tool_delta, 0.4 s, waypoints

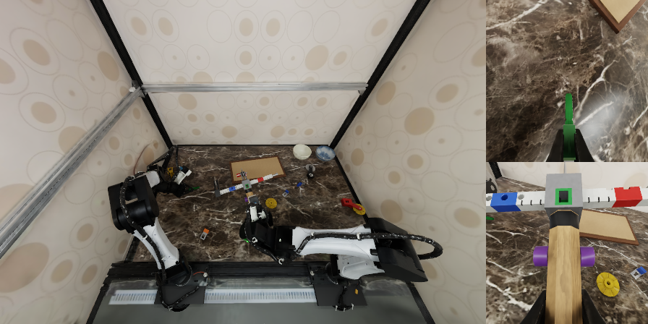R 45 642 273, -20 45 87, 96 -10 27, 28. L -283 751 425, 61 73 30, 73 -36 -59, 10. Camera 799, 0 77 63, 100 0 0

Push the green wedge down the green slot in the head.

R561480554491521501472 L500500500500500500490
